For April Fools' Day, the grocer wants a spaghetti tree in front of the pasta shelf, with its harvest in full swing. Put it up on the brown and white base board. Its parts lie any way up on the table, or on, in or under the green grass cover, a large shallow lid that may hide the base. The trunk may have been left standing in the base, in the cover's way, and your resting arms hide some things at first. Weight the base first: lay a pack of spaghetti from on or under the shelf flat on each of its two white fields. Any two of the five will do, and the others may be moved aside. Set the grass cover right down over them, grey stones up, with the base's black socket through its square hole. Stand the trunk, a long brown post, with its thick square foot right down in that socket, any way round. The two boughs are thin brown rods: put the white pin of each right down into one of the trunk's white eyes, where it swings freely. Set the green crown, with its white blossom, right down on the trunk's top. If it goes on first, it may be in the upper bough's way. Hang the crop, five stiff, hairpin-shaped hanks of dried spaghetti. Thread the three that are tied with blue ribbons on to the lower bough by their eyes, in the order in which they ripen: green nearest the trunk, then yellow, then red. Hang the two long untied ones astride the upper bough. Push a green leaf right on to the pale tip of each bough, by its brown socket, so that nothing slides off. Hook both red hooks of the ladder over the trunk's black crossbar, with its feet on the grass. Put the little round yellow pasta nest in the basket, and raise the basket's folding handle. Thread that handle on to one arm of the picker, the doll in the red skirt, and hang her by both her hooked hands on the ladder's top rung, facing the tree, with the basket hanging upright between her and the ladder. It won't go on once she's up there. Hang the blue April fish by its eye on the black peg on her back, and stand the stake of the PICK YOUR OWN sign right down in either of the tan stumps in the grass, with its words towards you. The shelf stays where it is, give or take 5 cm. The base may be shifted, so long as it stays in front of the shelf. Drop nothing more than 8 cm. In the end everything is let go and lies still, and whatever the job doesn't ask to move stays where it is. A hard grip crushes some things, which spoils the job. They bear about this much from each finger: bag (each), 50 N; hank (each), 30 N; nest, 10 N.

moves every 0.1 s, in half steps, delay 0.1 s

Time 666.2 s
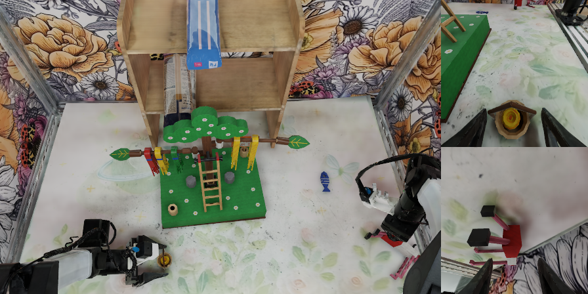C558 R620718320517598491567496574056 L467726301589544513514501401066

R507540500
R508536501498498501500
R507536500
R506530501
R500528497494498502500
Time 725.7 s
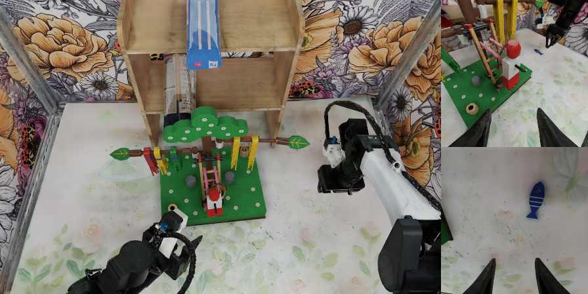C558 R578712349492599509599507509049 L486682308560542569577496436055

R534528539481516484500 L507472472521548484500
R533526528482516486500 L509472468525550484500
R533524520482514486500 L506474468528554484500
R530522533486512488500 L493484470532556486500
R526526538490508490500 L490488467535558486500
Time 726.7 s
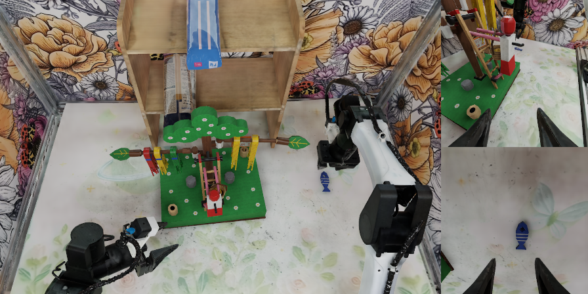C558 R581715366496600505600504499049 L474691308584531546548499412055

R517518490491504492500 L499500478521530492500
R516516491492502493500 L502498479517526492500
R512512493494502495500 L504492482515522494500
R506506495 L504490485512516493500
L502494489508514494500
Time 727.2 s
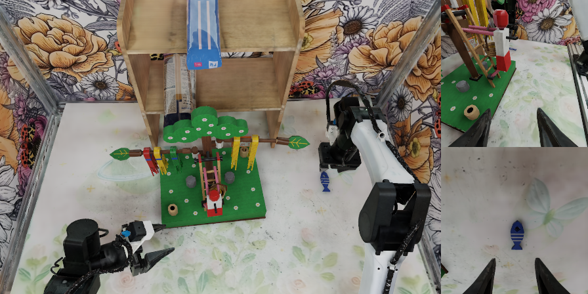C558 R583717365499600501600501497049 L472694307587528539541501409055

L500496490505512494500
L498498491505510494500
L498496491505510494500
L502492489505512494500
L505490486507512492500
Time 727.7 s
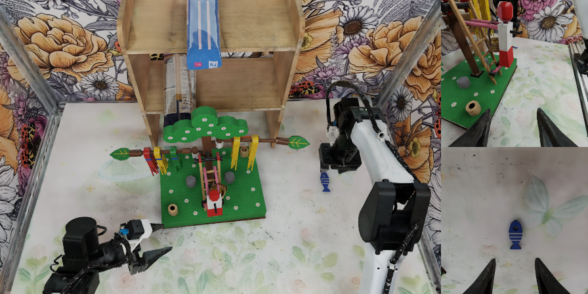C558 R584718365500600501600500497049 L470697308587529539541499409055

L508486484508512494500
L508484484510512493500
L508484484510512493500
L508484484510512493500
L508486487508510494500
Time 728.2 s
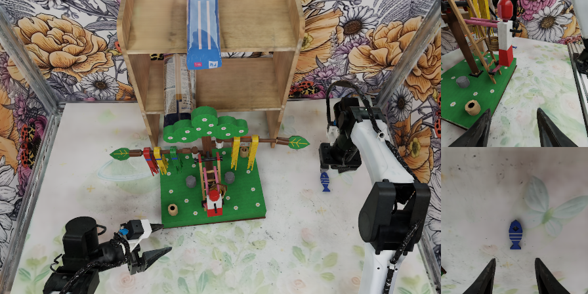C558 R584718365500600501600500497049 L470697308588528538540499408055

L506488491506508495500
L504492495503504498500
L500496497
hold
hold
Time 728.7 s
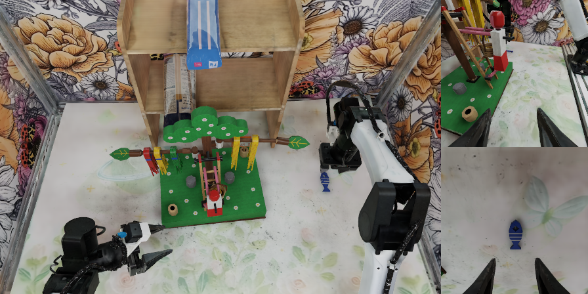C558 R584718365500600501600500497049 L471695307590525536536502407055

hold
hold
hold
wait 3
R500520513507498500500
R498538524513496498500
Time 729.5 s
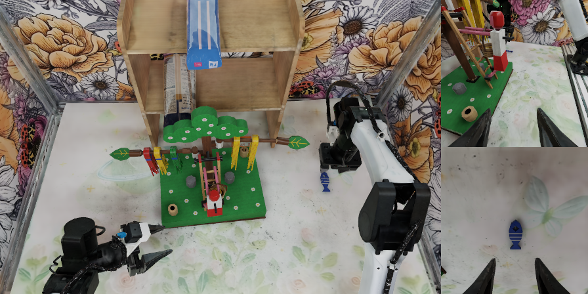C558 R584718365500600501600500497049 L471695306590525535536501407055

R500538523512496499500
R500540513509496498500
R499538508507496500500
R499542498
R499534498503498500500
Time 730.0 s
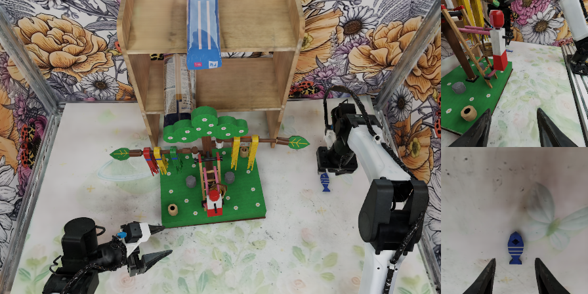C558 R584725366500600503600500497049 L471695306590525535536501407055

R498528504
R498524504
R498520501
R498520497498498501500
R498520494
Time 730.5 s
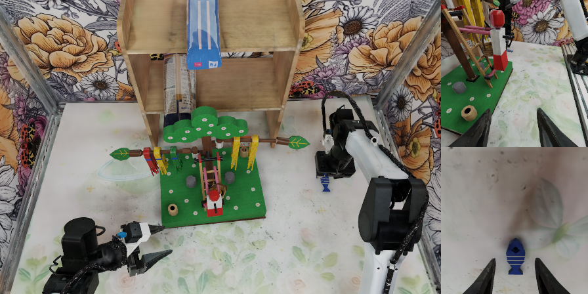C558 R584729366500600504600500497049 L471695306590525535536501407055

R499524488494498499500
R499528486493498500500
R499528486494498499500
R499524488494498499500
R498520491496498501495
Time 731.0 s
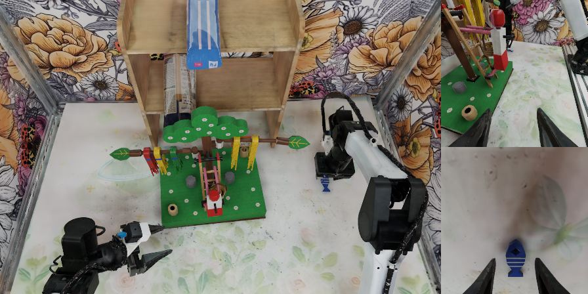C558 R584730365500600503600500497049 L471695307590525536537501407055

R498516494497498500495
R498516494497498500494
R498514494497498500494
R498514494497498500494
R498512494497498500494
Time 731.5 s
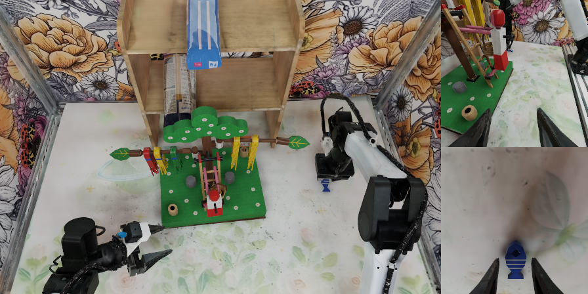C558 R584732364500600502600500497039 L471695307590525536537501407055

R498506497498498501494
R497502500500498500494
hold
hold
hold
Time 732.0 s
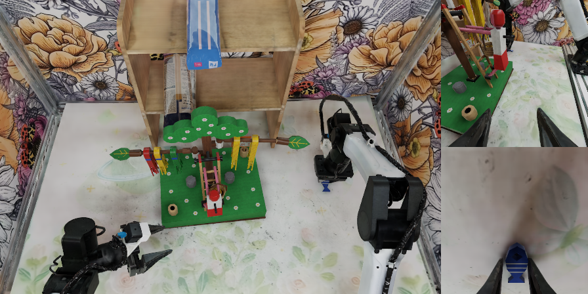C558 R583733364500600501600500498030 L471695307590525536537501407055

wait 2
R502498499500500500495
R503498500500500500495
R503498500500500500494
R501498502500500500494
R501498502500500500495
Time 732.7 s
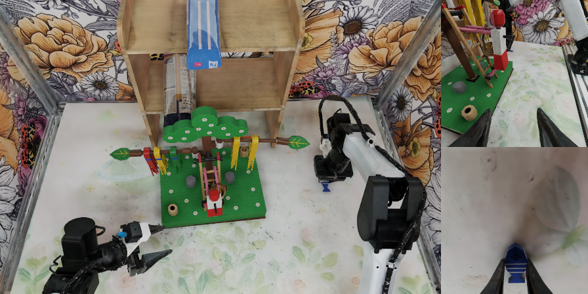C558 R583733364500600501600500498025 L471695307590525536537501407055

R501498502501500502495
R502498503501500502507
hold
hold
hold
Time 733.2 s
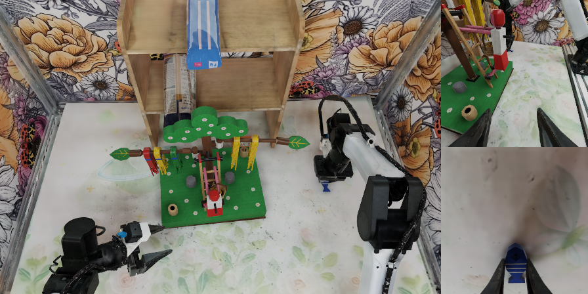C558 R583733364500600501600500499025 L471695307590525536537501407055

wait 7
R497476500500502500500
R498452497498504501500
R490430510514506502500
R483418518527506502500
R472424486532508503500
R463428460537508502500
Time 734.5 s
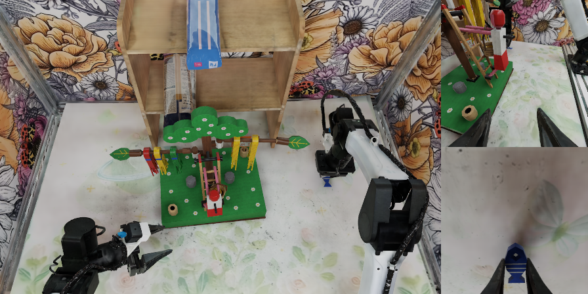C558 R583727366500600506600500498025 L471695307590525536537501407055

R466444461530506503500
R462452463531506502500
R464462465533508500500
R463468450530510500500
R455454454536510501500
